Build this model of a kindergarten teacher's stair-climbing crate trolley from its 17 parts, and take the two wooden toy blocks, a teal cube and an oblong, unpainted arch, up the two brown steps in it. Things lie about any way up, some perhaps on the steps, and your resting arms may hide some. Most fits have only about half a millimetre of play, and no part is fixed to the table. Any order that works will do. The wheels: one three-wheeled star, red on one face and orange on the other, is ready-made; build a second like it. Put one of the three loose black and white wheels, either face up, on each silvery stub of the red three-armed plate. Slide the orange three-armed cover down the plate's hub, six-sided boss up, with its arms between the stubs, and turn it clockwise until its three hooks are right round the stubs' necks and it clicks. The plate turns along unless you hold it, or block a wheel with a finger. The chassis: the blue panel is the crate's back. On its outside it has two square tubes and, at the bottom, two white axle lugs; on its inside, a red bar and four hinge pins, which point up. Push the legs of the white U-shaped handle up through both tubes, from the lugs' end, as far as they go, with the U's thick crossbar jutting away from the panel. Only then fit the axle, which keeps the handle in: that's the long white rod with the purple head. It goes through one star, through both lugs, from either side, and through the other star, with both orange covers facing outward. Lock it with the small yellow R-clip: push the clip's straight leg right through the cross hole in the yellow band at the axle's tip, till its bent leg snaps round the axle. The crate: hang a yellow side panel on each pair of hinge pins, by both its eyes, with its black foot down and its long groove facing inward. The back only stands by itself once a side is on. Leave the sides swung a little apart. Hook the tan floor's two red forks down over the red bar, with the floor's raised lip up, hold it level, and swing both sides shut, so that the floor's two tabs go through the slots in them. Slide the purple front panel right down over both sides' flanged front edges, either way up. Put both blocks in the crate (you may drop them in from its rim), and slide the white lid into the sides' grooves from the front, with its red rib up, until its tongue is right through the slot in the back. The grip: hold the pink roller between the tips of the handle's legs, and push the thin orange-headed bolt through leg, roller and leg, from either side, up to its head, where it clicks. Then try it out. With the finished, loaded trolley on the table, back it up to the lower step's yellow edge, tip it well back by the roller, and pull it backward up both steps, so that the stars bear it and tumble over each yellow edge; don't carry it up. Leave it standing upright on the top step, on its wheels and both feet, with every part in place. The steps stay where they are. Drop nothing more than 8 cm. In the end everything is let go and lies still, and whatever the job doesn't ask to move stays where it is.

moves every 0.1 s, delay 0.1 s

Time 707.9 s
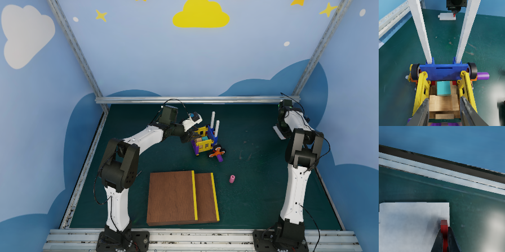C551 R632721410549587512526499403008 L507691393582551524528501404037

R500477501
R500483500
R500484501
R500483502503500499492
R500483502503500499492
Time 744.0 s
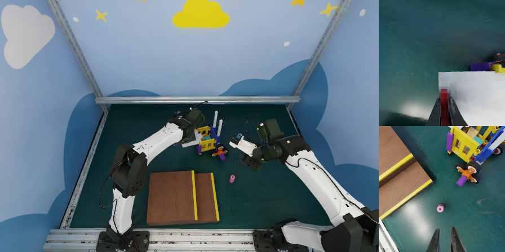C551 R546678348457586527555501584016 L487694389486586549597501526008

L514500505
L513500505
L513501505500500500494
L513500505
L513500505
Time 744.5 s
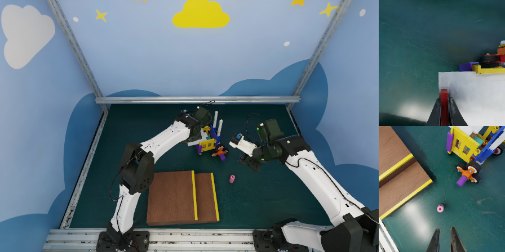C551 R546678348457586527555501584016 L493694390487586549597501525008

L509501503
L508500503
L507500502
L509500503
L506501502
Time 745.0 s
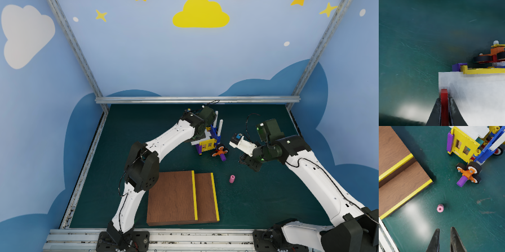C551 R546678348457586527555501584016 L498694392486586549597501525008

L506500502
L507500503
L507501503
L506501502
L504501502
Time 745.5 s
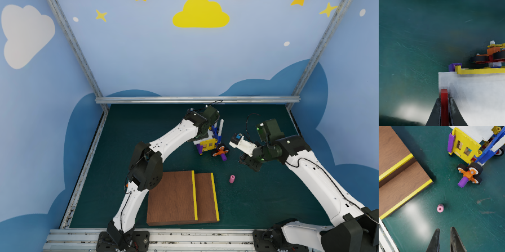C551 R546678348457586527555501584016 L500694392486586549597501525008

L503500502
L502501501
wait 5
L501501500
L500501498500498500493
L501501497500497500493
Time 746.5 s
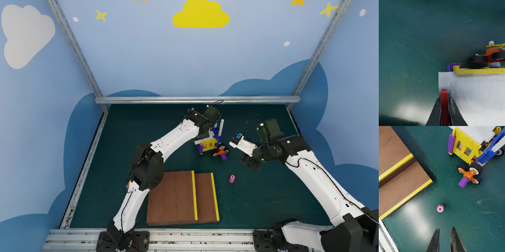C551 R546678348457586527555501584016 L501694392486586548597501526008

L501501496500496499494
L500501495500496499493
L500501495499495499493
L500502495499495499493
L500502494499495499493
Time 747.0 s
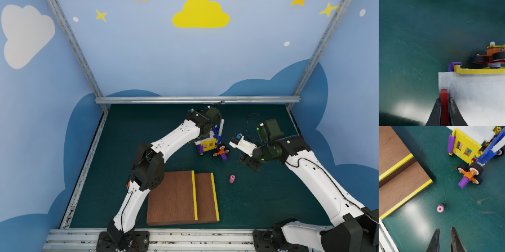C551 R546678348457586527555501584016 L501694392485586548595500530008

L501502494499496499493
L501502494499496499493
L501502494499495499493
L501502493499495499493
L501502493499495499493
